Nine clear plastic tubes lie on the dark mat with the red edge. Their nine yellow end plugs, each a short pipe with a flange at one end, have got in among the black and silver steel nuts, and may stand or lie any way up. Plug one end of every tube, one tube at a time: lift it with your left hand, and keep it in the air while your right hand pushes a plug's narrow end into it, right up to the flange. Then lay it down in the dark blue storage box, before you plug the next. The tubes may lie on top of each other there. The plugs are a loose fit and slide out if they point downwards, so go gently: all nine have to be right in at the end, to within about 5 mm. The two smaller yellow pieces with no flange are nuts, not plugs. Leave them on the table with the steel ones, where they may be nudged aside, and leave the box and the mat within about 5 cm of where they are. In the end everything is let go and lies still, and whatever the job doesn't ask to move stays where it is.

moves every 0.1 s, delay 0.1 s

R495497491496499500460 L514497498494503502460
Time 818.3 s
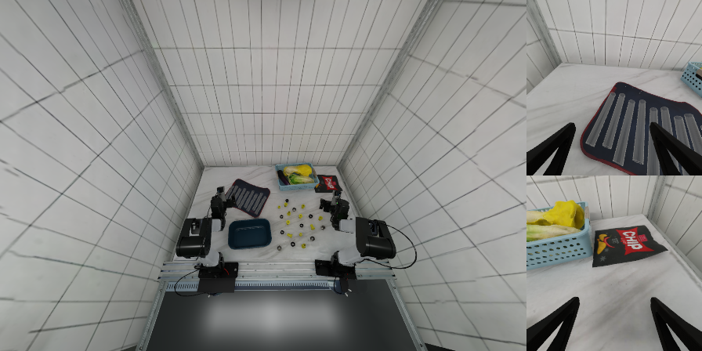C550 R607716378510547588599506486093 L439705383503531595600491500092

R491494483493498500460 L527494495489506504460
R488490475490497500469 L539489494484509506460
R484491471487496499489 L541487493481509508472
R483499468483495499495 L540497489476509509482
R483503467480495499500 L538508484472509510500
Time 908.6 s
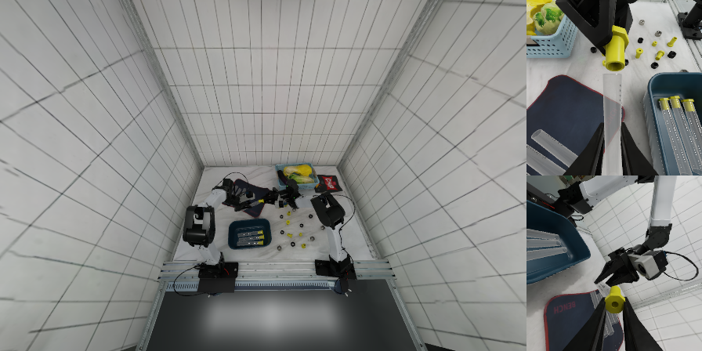C550 R496692362405500469484415550021 L481704360575565506509499400018

R500514500497500498490
R499509499497500497490
R497507498498500496490
R497507497496500492490
R498506496494500489490 L502498499
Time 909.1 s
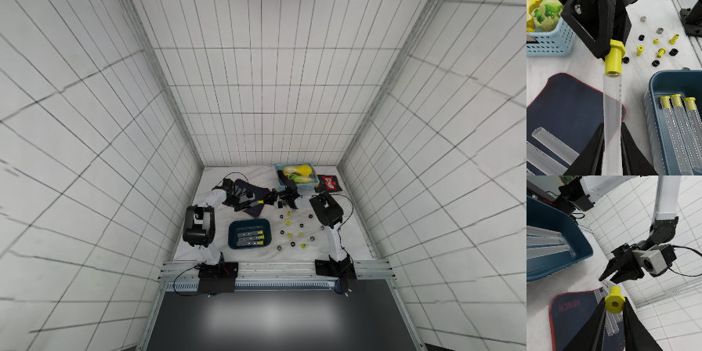C550 R495695363405502469482416551021 L480705360574567507509499400018

R499503495493501487490 L503496499500501497490
R500503494492502485490 L504496499500501496490
R500502493492502484490 L504496499500501496490
R499502493493503483490 L504496499500501496490
R499501493493503483490 L503497499500501497490
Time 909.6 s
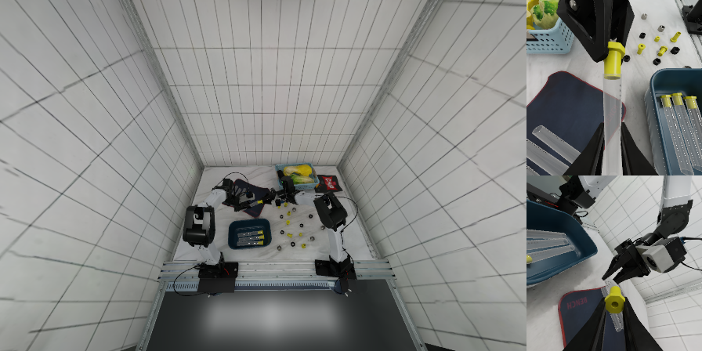C550 R494695363405513470472423557021 L479706360573568507510499400018

R499501493493504482490 L503497499500501497490
R499501493494504482490 L503498499
R498501493494504482490 L503498499
R497503494494504482490 L503499498
R497506494494504483490 L502500498
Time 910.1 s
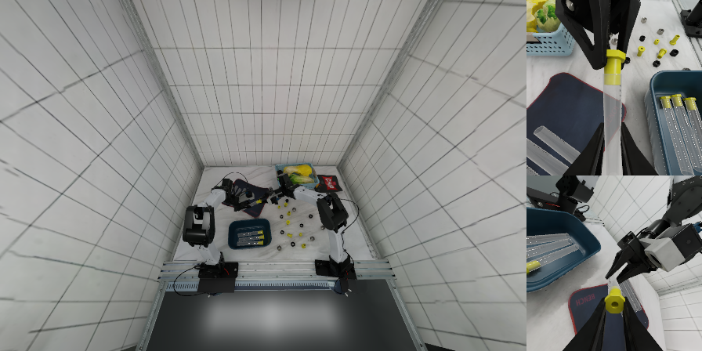C550 R492695363408528472461434564021 L479705361575566507510499401018

R497507496496504485490 L502500498
R497507498497503488490 L500502498
R500506499497502491490 L498503499
R500506498498501494490 L498504499
R500506498499500497490 L498504499
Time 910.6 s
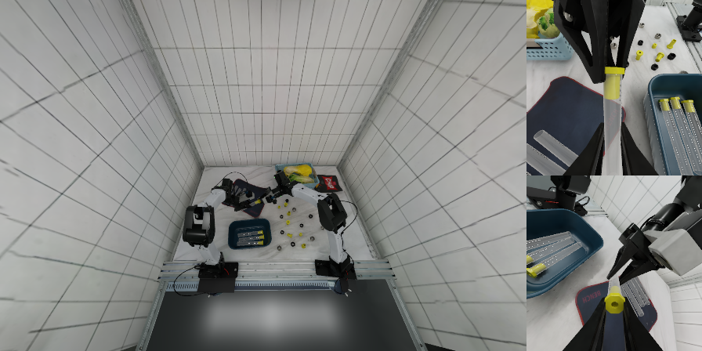C550 R490695363412540475455443569021 L480704361577564507509500400018

R500506498 L498504499
R500506498 L498504499
R500506498 L498503499
R500505499 L498503500
R500505499 L499503500
R500504500 L499502500
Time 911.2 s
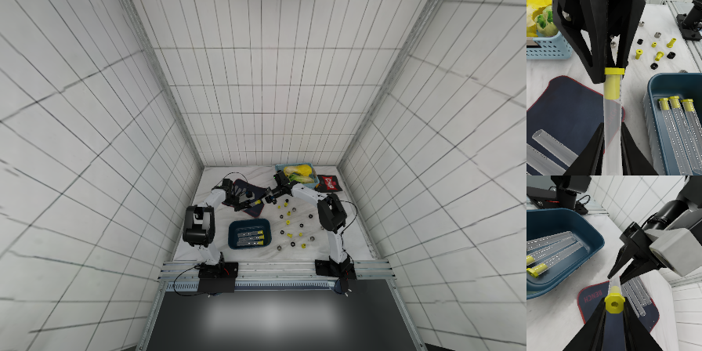C550 R490696362412541475454444569021 L480704360576565506509499400018

R500503500
R501502500
hold
hold
R501501500500501499534
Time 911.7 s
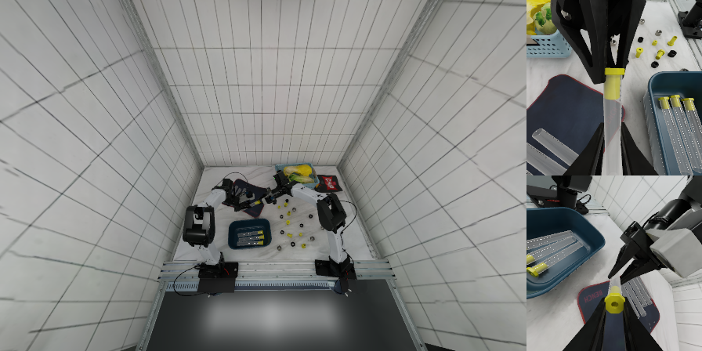C550 R490696362413541474454444569021 L480705360575565506509499400018

R501501500500501499534
R505497501500500500523
R510491501 L498501501
R519485504 L497493501
R527478506500499503500 L497485500
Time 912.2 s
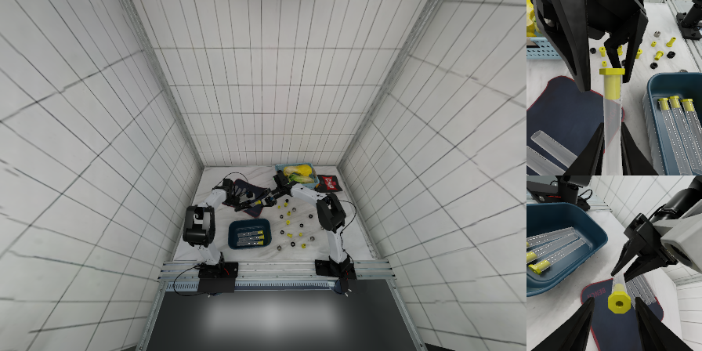C550 R491699362414544475452446569053 L481704360576565506508499400018

R532474507501500500490 L496471498501499504490
R533470504501499497490 L495458497503498507490
R523471498502498498494 L494463497503498508490
R522475494502498496500 L493466490502497511490
R524482492501499494500 L492471484499497513490
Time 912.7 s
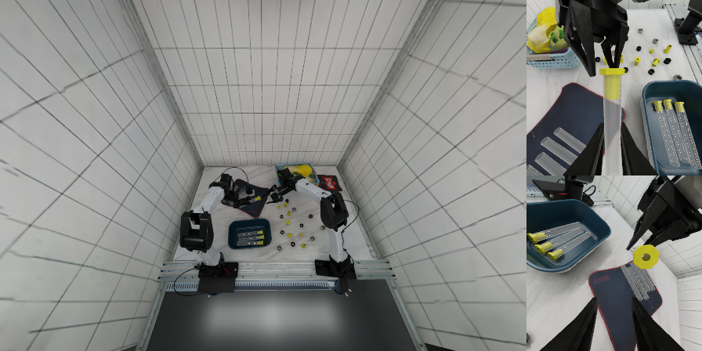C550 R501696366417549475449449570044 L481692360575566509508505400018

R525480493502500493500 L491472482499496514490
R526479493503500492500 L491474474501496515490
R529479494504501491500 L490480466501495516490
R527478493504501492500 L490488465500495515490
R526479492505501492500 L491508466500494515490
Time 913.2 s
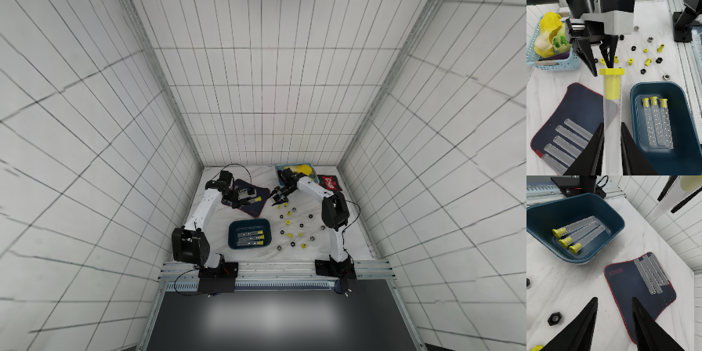C550 R508698363425560473442459570044 L481679351566573514508511401018

R526481491505501492500 L491529467499494516490
R524482492504501493500 L491539471498494516490
R525485490503501492500 L492540483502493516490
R526489489502501491500 L492540493506492515490
R525491488502501491500 L493540498507492514490
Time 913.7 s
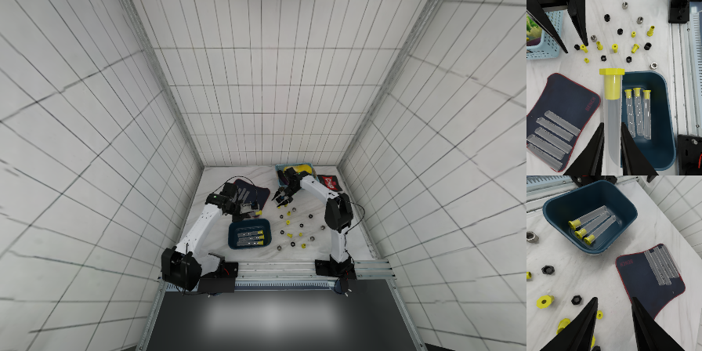C550 R516698361434571475436465569044 L481688335555582512507510401018

R526493487502502491500 L493541503508492514490
R526494486502502490500 L494541508509492514490
R524494487502502491500 L494540509509493513490
R523494488503502491500 L494540511510493513490
R523496487502502491500 L494540514511492513490
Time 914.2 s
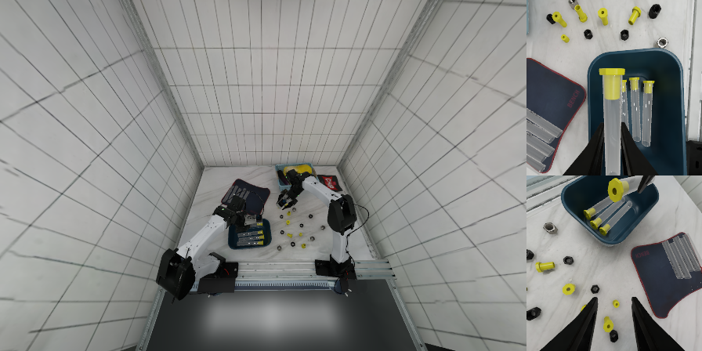C550 R523702357445580476432474569044 L481705329542589515507513401018

R522496487502502491500 L495538516511492512490
R523499485502502489500 L495538517511492513490
R524502483502502487500 L495538519510492513490
R525506482502502486500 L496530519509493510490
R523508481502502485500 L496522519509494506490
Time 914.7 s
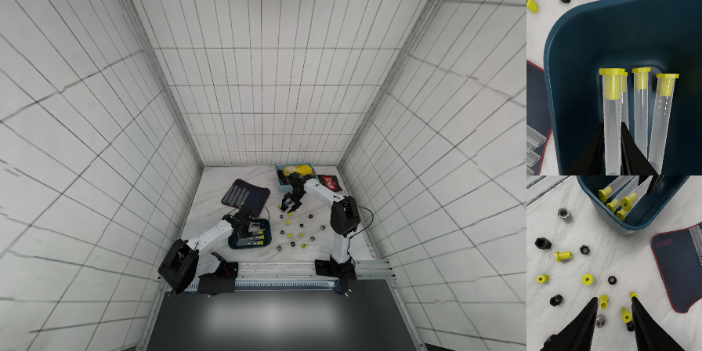C550 R531707353459588477429485569044 L481721329529593520507519402018

R516502486502502490500 L496510518508494503490
R512501489503503491500 L496509515507495503490
R510500491503504492500 L495509511505496504490
R510501490503503492500 L494509509504496504490
R507497493503503495500 L494508508504497504490
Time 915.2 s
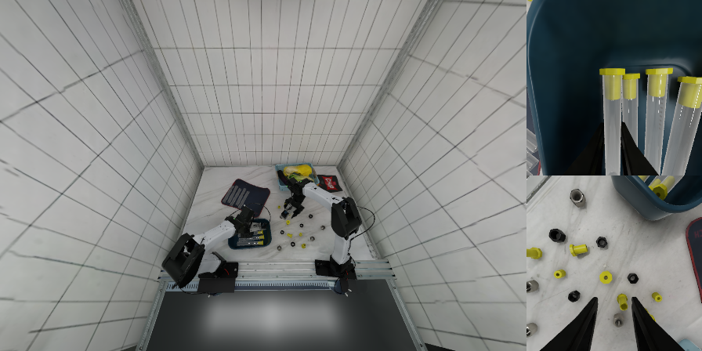C550 R537713348475594477427497568044 L482725332528593525509523403018

R505497496503503497500 L494507507503497504490
R503496497503503498500 L494507507503497504490
R502497495503503499500 L494507507503497504490
R501498494503503499500 L493507507503497504490
R501498494502503499500 L493507506503497504490
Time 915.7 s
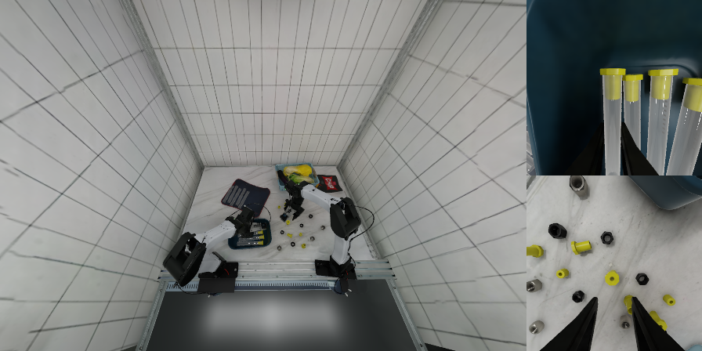C550 R539717347482596478427502569044 L482726332528592526509524403018

R501496496503502499500 L493507506503497504490
R500494497503502500500 L493506506503497504490
R500493497502502501500 L493506506502497504490
R500492497501502502500 L493505506502497504490
R500491498501502502500 L493505506502497504490
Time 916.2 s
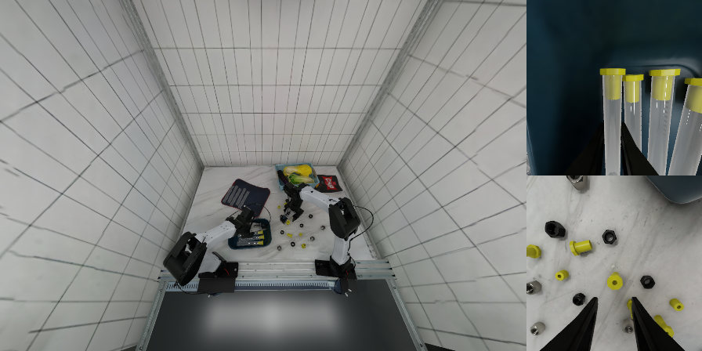C550 R539719346486597479427504569044 L482727332528592526509524403018

R500491497501502502500 L494504505502497503490
R500491497501502502500 L495502504502498502490
R500491497501502503500 L497501502
R500491497501502503500
R499492498501502503500
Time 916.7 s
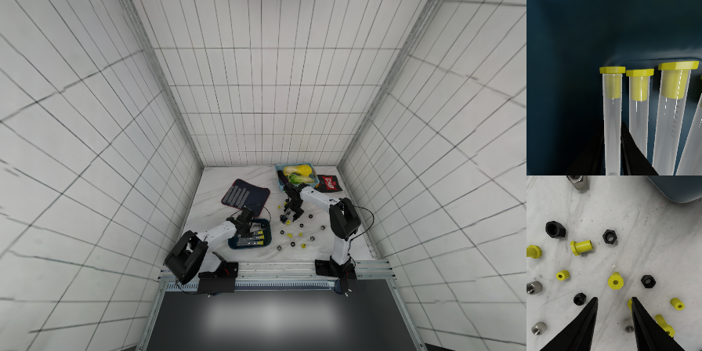C550 R539719346485597480428504569044 L480728333525593528510527404018

R498495500
hold
hold
hold
hold
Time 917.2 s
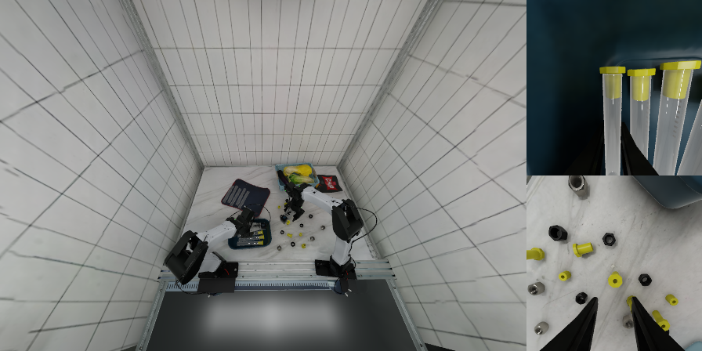C550 R539717345483597481429501570044 L480728333524593529510527404018

hold
hold
R500503499500499499500 L501500500500500500514
R500506499 L501499500500500500506
R500508499500498499500 L499488499
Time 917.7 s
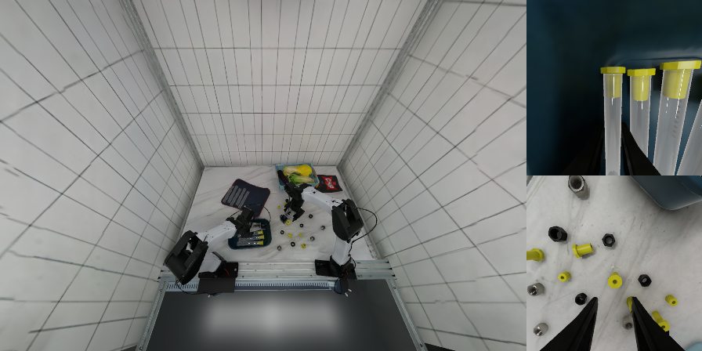C550 R539717345483597481429501570044 L480728333524593529510527404024

R500510500500497499500 L497476498
R499510500500497499500 L497462496
R499511500500496499500 L498451498
R499511499499496499500 L497457497
R499512499499496499500 L493461495497495501500
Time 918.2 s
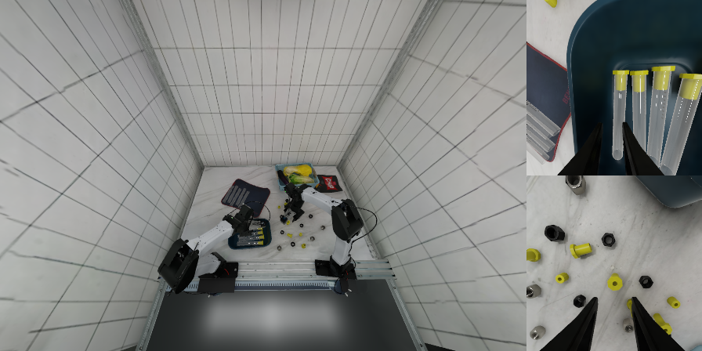C550 R539718345482597481429500570044 L480717334526591531511529405024

R499513498499496499500 L490462494494490501500
R499513498499495499500 L490463496494488500500
R498513498499495499500 L487461507495484499500
R498514498499495499500 L483464515494481499500
R498513497499495498500 L483470517494482499500
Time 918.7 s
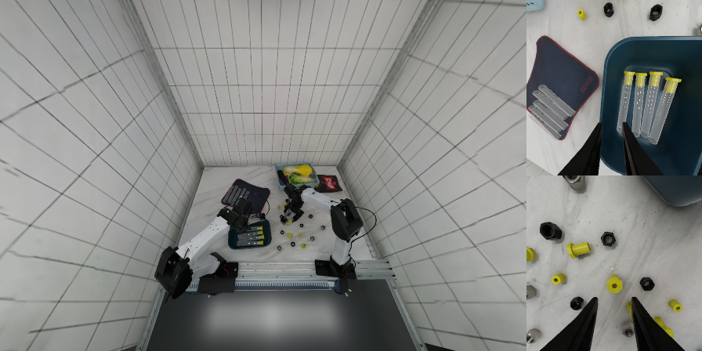C550 R539720345482597481428500569044 L478702335524592531523525406024

R498513497499495498500 L485480523494482499500
R498513497499495498500 L485488527493482498500
R499513497499495499500 L487492528494484498500
R499516497499495498500 L489495533495483496500
R498517496499494498500 L491498535496483496500
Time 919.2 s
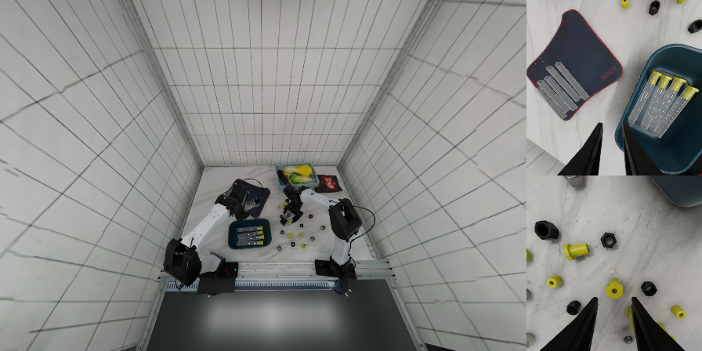C550 R538722345483597481426500567044 L472697347518594530546519413024

R498517497499494498500 L492500534496484496500
R499514497499494498500 L493503537497483495500
R499511498499496499500 L494505540498482495500
R500509498499496499500 L495505539499483495500
R500508498499496498500 L495508541499482495500
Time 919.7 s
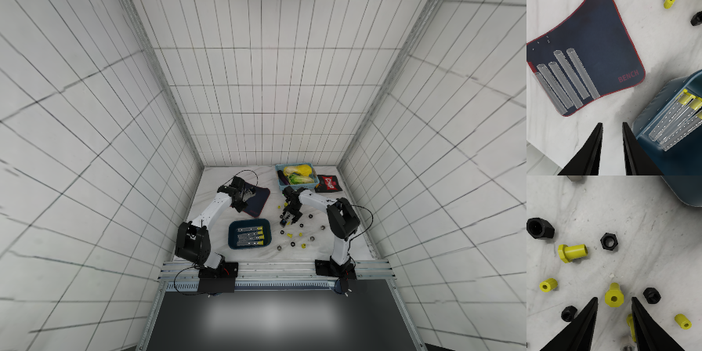C550 R538725344483597480424500566044 L467701359513596526565512425024

R500507498499497498500 L495510541499481494500
R500507498499497498500 L496509539500483495500
R500506499499497499500 L496513538500482495500
R500503500 L497514536500483495500
L497514534500483496500
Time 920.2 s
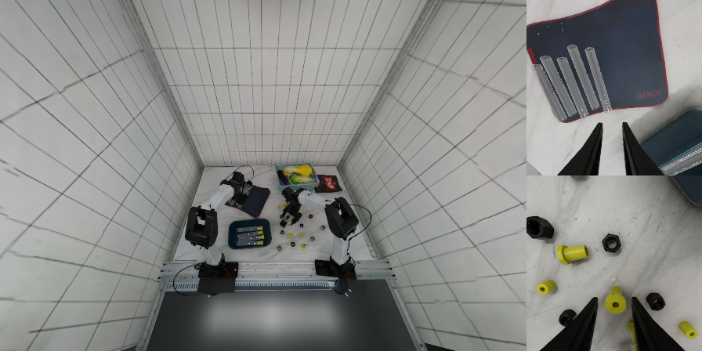C550 R537727344484596478423502564044 L465708372511596525580506441024

L497509528500487497500
L499507523501490497500
L499506520501491498500
L499507518501492498500
L498507516501493499500
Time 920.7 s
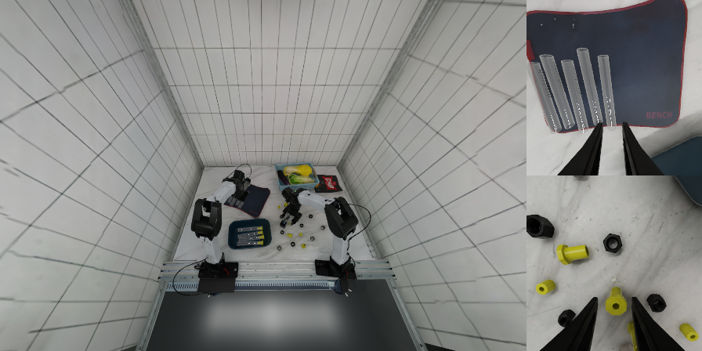C550 R538727344485596478422502563044 L464714380511596524588502453024

L498505514501495499500
L498503514501495499500
L498503515501496499500
L498504514501496499500
L498504513501496500500
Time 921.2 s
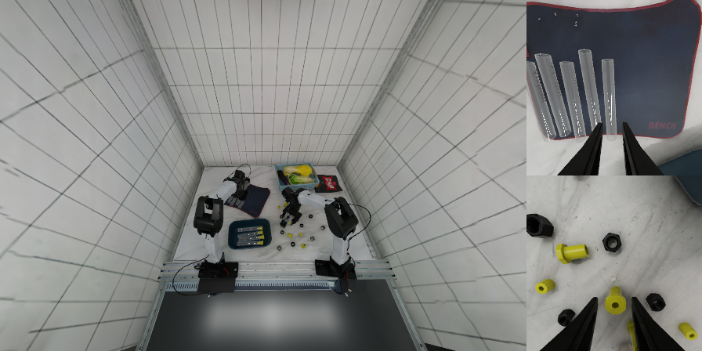C550 R537727344485596479422502563044 L464717382510597524591501458024

L498502510501497500500
L498499509
L498498509
L498498508
L498498508
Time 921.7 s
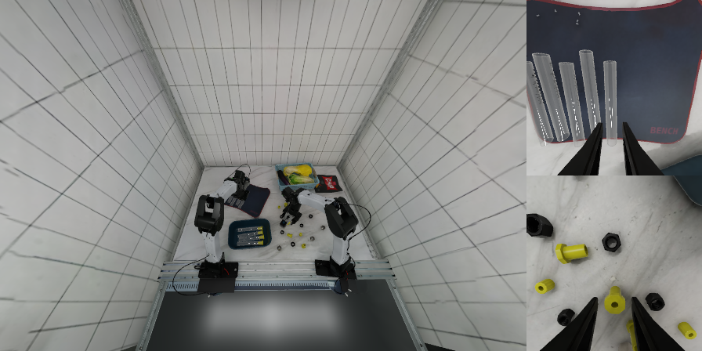C550 R537727344485596479422501563044 L464718383510597524592500461024

L498498508
L498498506
L498499503
L498500501
hold
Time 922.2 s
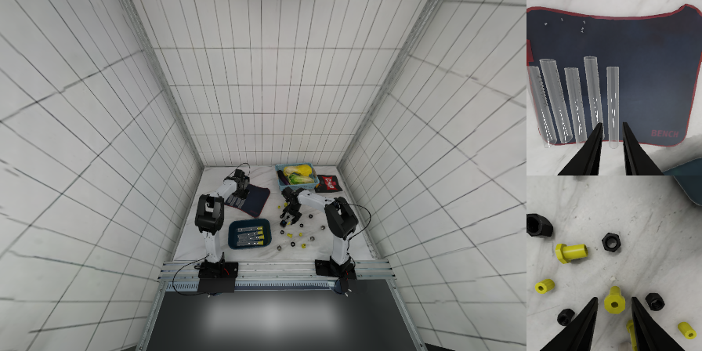C550 R537727344485596479422501563044 L464718385510596525592501461024

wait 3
L501509501
L503516503499500500500
L503517503
L503518502
L503514502499500500500
L503514502
L503514500
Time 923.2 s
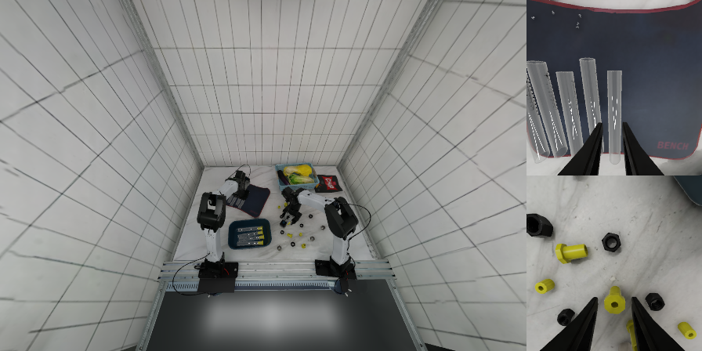C550 R537727344485596479422501563044 L464723387510597524592500462024

L503511500
L503509500
L503510500499500500500
L503513499
L503513498
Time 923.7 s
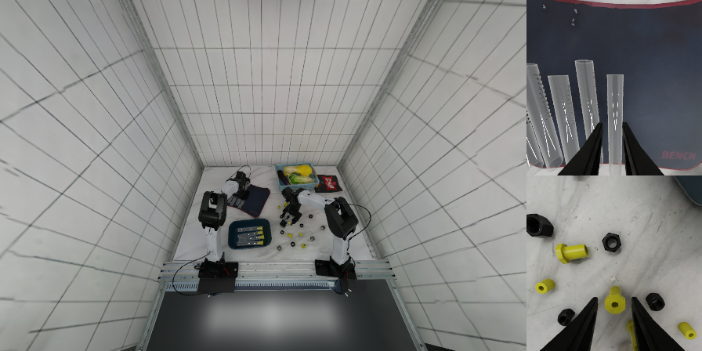C550 R537727344485596479422502563044 L465726388510597524592500462024

L503512498
L503511498
L503505497
L503502498
L503501498
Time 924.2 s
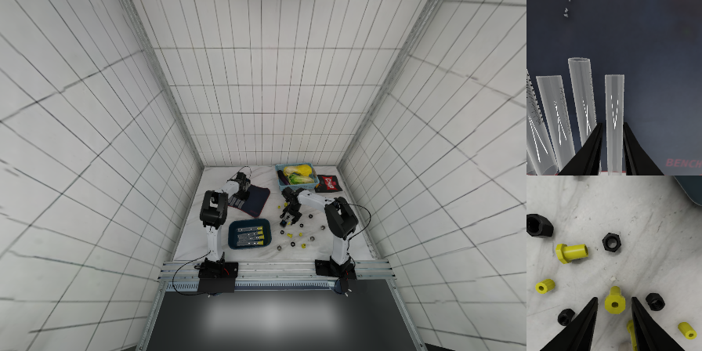C550 R537727344485596479422502563044 L465729388510597523593500462024

L502502497
L501502497
L501502497
L501502497
L500501497
L501501497
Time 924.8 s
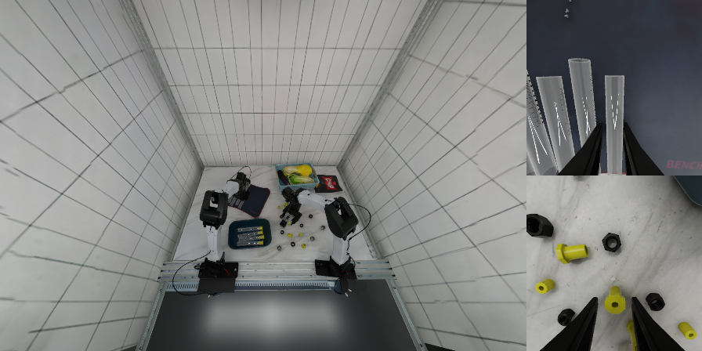C550 R537727344485596479422502563044 L465729388510597523593500462024

L501500498
hold
hold
hold
hold
R500501500500500500464 L500500500499501500483
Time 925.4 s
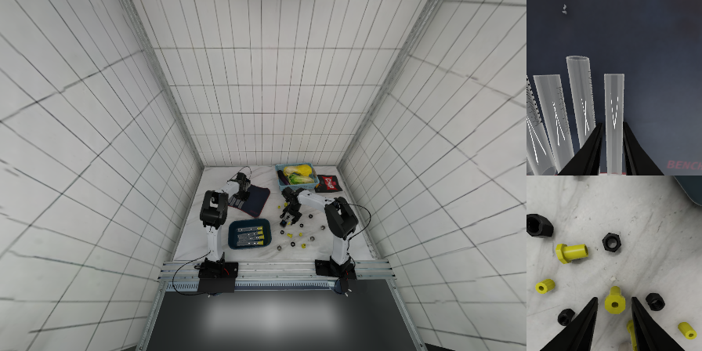C550 R537727344485596479422502563044 L465729388509597523593500462024

R500501500500500500464 L500500500499501500483
R500501500500500500482 L500500500500500500489
R501500500500500500488 L500499499500500500489
R499490501500500500488 L500489499499500500489
R498481501500500500488 L500479499
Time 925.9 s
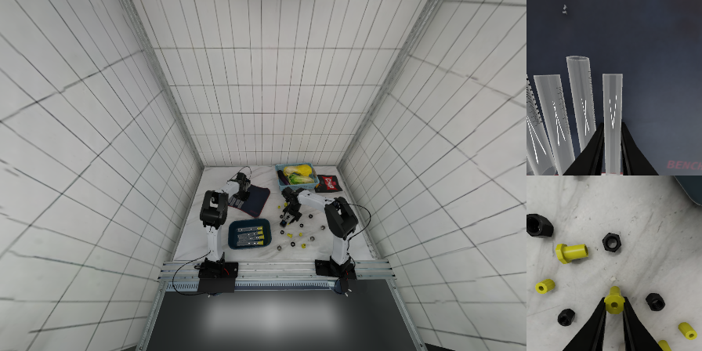C550 R537727344485596478422502563021 L465729388509597523593500462018

R494473504502503506490 L500467500
R492469504504505511490 L501456502
R490466503505507518490 L502454502505506497490
R487462505506508524490 L502456500507511494490
R484463508507508527490 L504461495508516491490
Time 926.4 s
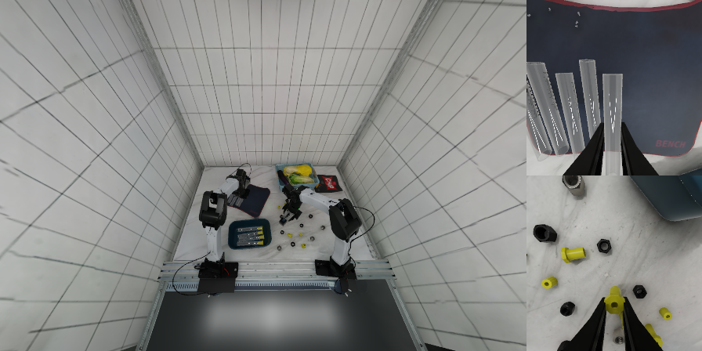C550 R535719345476595482424493565021 L465721387509597521592500460018

R481466511507508529490 L506467492509520489490
R477467512507506530490 L506473488508521488490
R475466513507505531490 L508477486509523488490
R474464515507503532490 L512478486511524487490
R474463515508502533490 L513478485512524486490
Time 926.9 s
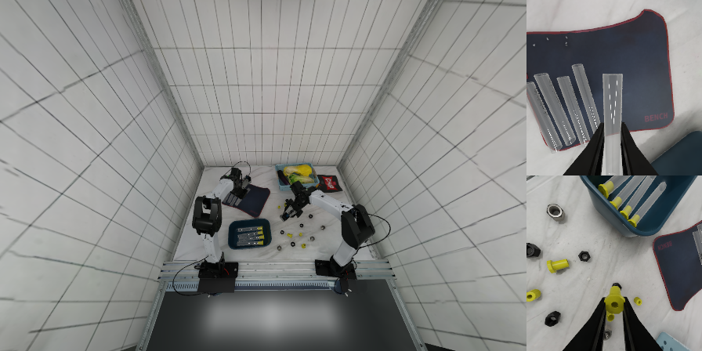C550 R529710348448585490435468569021 L466712382524594523581493441018

R474462516508500534490 L514479486512524485490
R473461515509499534490 L515479487513524485490
R472459516509497534490 L515481486513525485490
R472458515510495534490 L516482484513525485490
R473457516511493533490 L516483484514525484490
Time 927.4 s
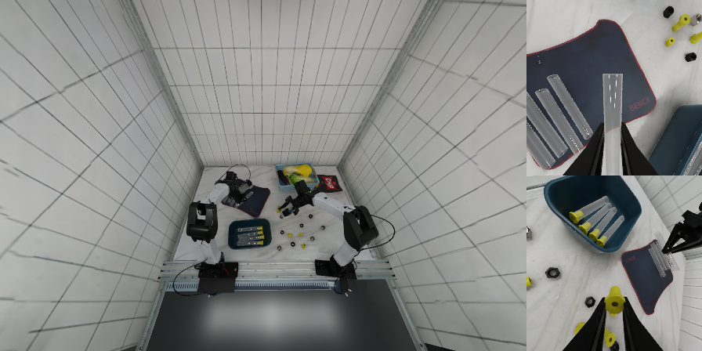C550 R521702352423563494450446568021 L470710374543588521561489421018

R474461515510492533490 L516483484514525484490
R474466514510490531490 L517484483514524484490
R475471513509488530490 L517483483514524484490
R474472513510486528490 L517484482514524484490
R474471511512485527490 L517484482513524484490
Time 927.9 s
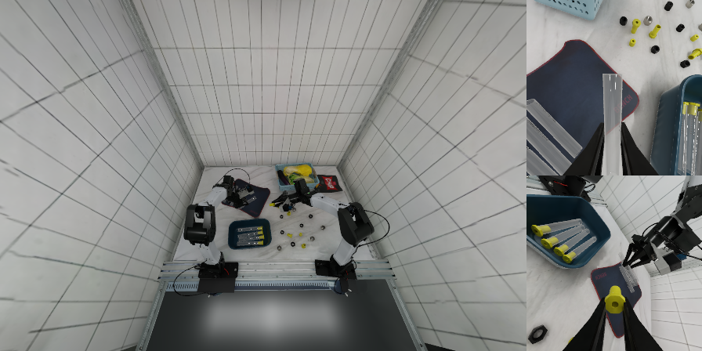C550 R511694358407534491467426559021 L474709367560579514535490407018

R482472508511488521490 L513485486510518487490
R483471507512488520490 L513486486508515488490
R482472505513487518490 L512489486507512489490
R481477504512487516490 L511490485505511489490
R486483501510490513490 L510490488504509491490
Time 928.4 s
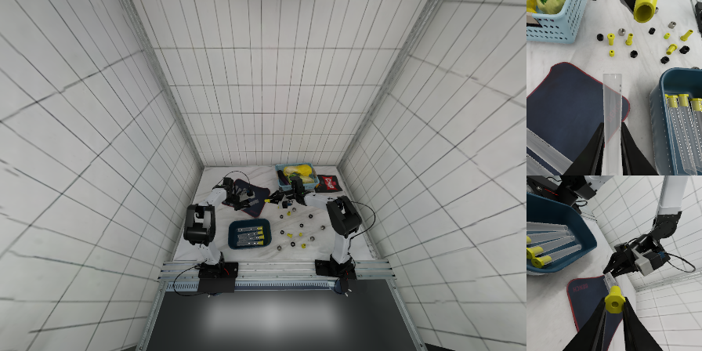C550 R504690362403515481477416549021 L478707362570571508515496401018

R491486499509491510490 L508488493504506492490
R493488499508493509490 L506489495503504493490
R492490500508493508490 L505490496502502494490
R492493499507493508490 L504490496502502494490
R492494499507493507490 L504490496501502495490
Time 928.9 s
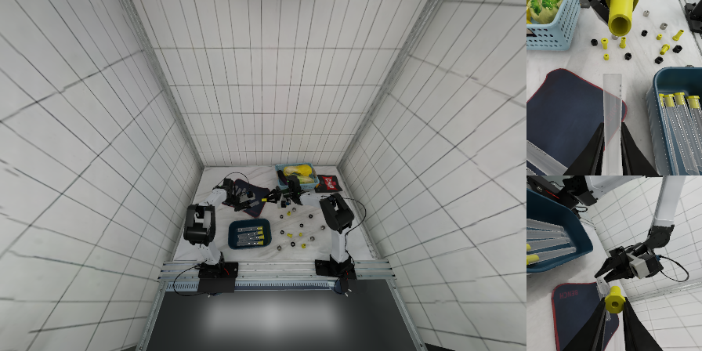C550 R500690363404508473481412543021 L479707361572569506510498401018

R493494499507494507490 L503491497501501495490
R496492499507496506490 L503493498501501497490
R498490499506497505490 L501495499
R499490498505498504490
R499491499504498503490
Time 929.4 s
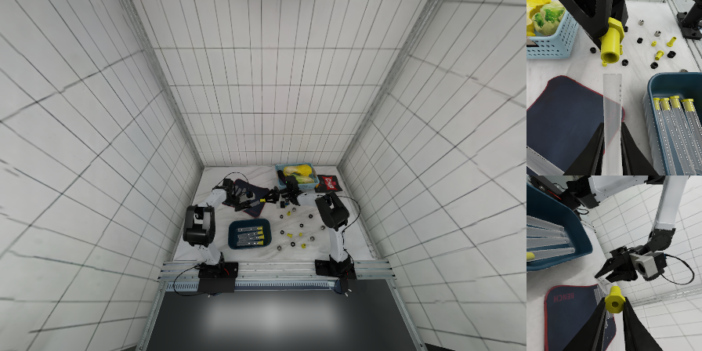C550 R498691363405505469483410539021 L481704360576565506508499400018

R499492499504499503490
R499492499504499502490
R499494499503499502490
R500495499
R500496500
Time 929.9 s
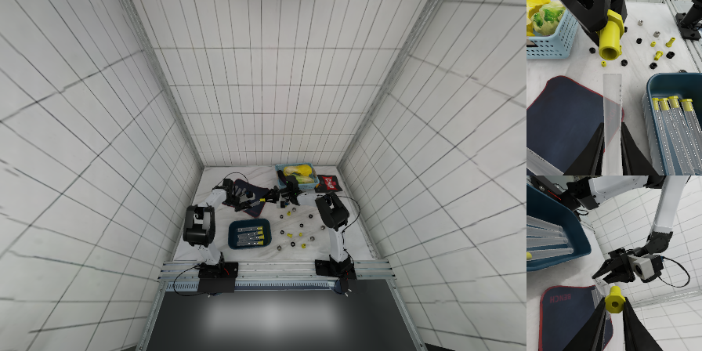C550 R497689363405504468484409537021 L481704360576565505508499400018

R500498500
hold
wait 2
R499501500
R497503499
R495505498
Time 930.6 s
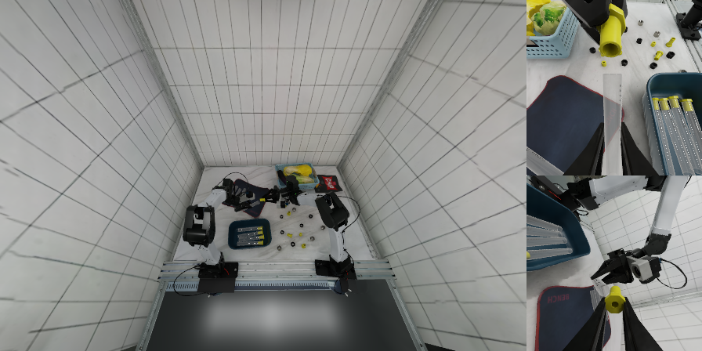C550 R497689363405503467485408536021 L481704360576565505508499400018

R494507498500501499490
R496507500
R498508502
R499508503
R499507503
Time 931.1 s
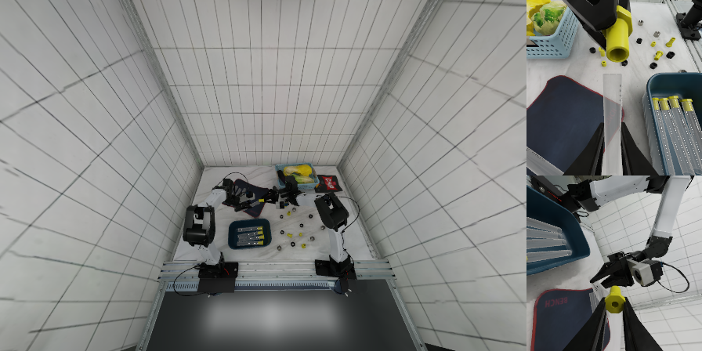C550 R496689361406503467484408535021 L481704360576565505508499400018

R500507503
R500507503
R500507502
R500506501
R500505501
R500503500
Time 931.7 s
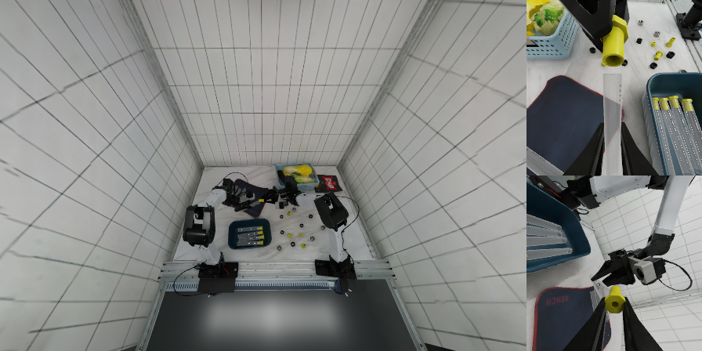C550 R496690362405504468484408536021 L481704360576565505508499400018

hold
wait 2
R501504500
R500507500499499499490
R500511500498499498490
R500512500497500498490
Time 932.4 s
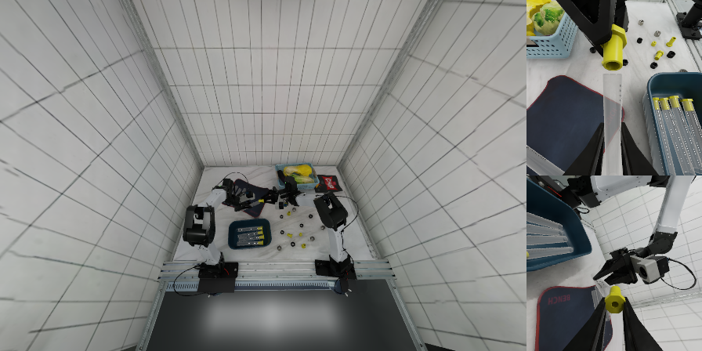C550 R496692362405504468484408536021 L481704360576565505508499400018

R500510500
R500509501498500499490
R498505499498500498490
R497502498498500497490
R496503497496500494490 L502499500
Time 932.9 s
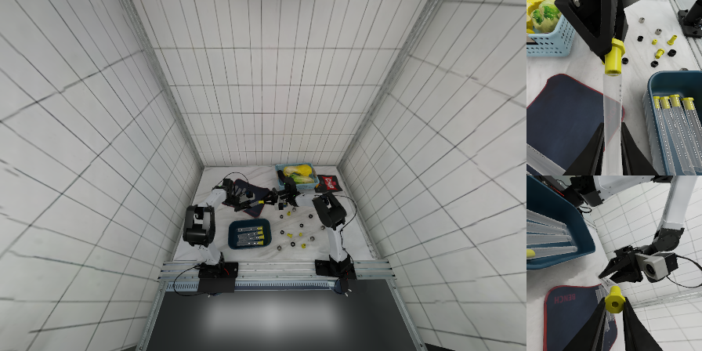C550 R495695362405505468482409538021 L480705360574567506509499400018

R496502497494500490490 L503498500
R497501496493501488490 L503497501
R498500494492502486490 L504497500501500497490
R499499494492503484490 L504497500501501497490
R498499494491503483490 L504497500501501497490
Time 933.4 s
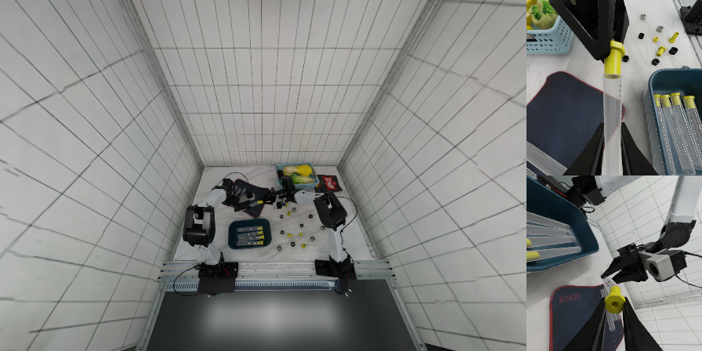C550 R494695363406513467474413542021 L479705360573568506509499400018

R497501494491504482490 L504497499500501497490
R497502494491504482490 L504497499500501497490
R496503494492504481490 L504497499500501497490
R495505495492504481490 L504497499
R495505495492505481490 L503498498
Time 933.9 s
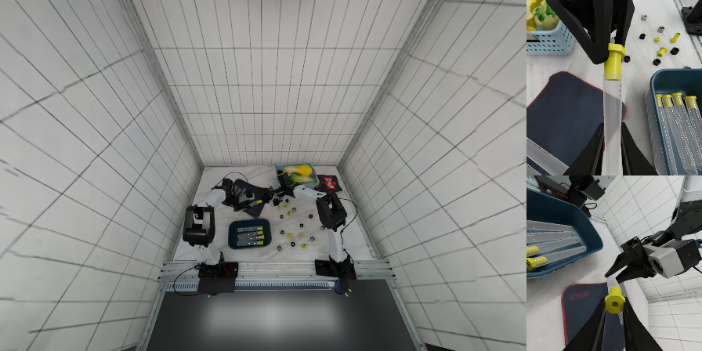C550 R493695363409527469461423551021 L479705361574567507510500400018

R494506495492505482490 L503499498
R493507495493504485490 L502500498
R493507496494503486490 L501501498
R495508496495502490490 L500503498
R497507497496501493490 L498504499
